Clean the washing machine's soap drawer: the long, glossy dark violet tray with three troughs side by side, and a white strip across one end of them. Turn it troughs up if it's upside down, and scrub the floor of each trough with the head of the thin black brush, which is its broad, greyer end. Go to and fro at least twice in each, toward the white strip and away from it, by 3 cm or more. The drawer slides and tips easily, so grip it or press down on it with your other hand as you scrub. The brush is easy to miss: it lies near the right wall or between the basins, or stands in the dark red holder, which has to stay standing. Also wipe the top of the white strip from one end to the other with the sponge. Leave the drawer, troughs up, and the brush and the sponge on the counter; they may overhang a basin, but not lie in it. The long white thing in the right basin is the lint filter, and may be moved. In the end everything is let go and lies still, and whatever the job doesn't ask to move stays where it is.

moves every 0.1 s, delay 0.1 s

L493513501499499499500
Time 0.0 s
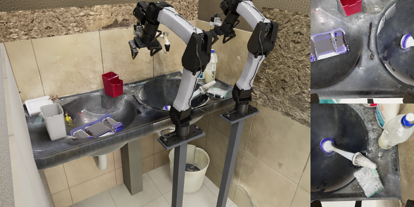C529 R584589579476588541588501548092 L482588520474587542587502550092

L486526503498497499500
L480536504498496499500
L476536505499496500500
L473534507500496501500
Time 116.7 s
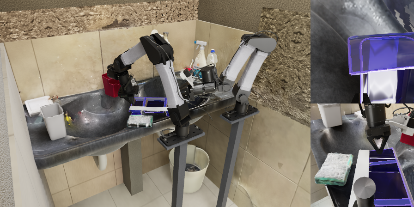C529 R520634516403523504504499600008 L467658532519596519597484485002

R504487513499502496493
R503476510499502496493
R499468506499501496493
R498467501499499495493 L500500500500499500529
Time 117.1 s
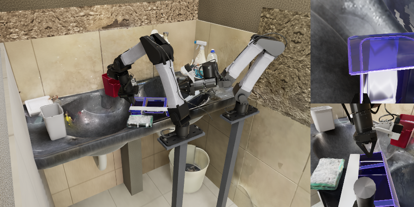C529 R521626520403521508508500600008 L467658532519596519597484485002

R500471500499499493493 L500500500500499500529
R501474499499499492493 L501499501500499500519
R502473499499498492493 L503497501
R502484498499498493493 L504497500
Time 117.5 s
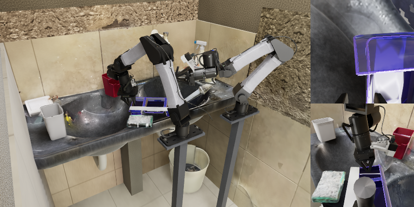C529 R520613521403521509509500600008 L466659532516597519598486486030

R503494498499498494493 L503497500
R503504498499498494493 L501484497
R502503498499498496493 L499471495
R501498498 L497462494
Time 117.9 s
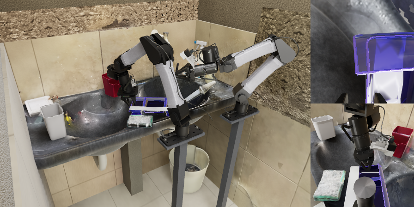C529 R521613521404526509509499600008 L467658531518597517598485486030

R500495498 L494457494
R500494498 L495458492
R500493498 L499466493502502500500
R500494498 L500469494502503500500
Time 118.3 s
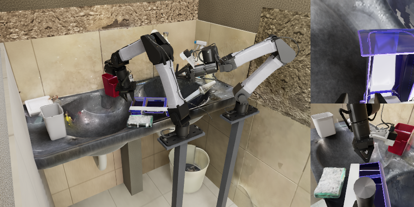C529 R521612521404527508508500600008 L464651530518597518598484488030

R500497499 L501472495502503500500
L499471496503503501500
L499472496503502501500
L499472496503502501500
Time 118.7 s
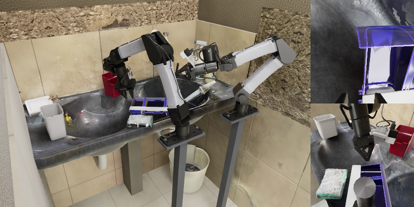C529 R521612520404526507507500600008 L464647529519597517598483488030

L499472497503502501500
L499472497504503502500
L499474497504503502500
L500477497503503501500
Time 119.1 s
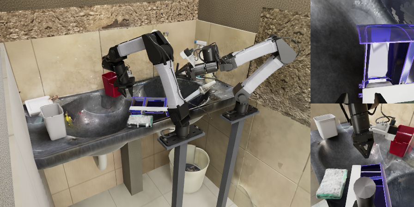C529 R521612520404526507507500600008 L463645528519597516598483488030

L500478499503502502500
L500480499504502502500
L501483499503502501500
L501483499503502501500
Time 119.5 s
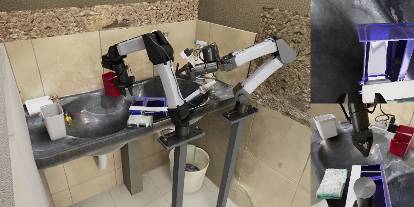C529 R521612520404526507507500600008 L463644528519597516598483488030

L501482499503502502500
L500484500504502502500
L500488500503501501500
L500495501
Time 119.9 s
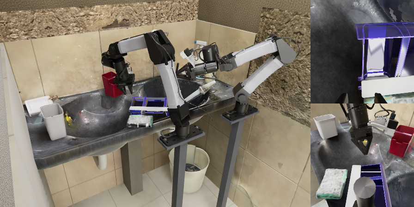C529 R521612520404526507507500600008 L463639528517597519598485486030

hold
L501503501
L501503501
L500503501
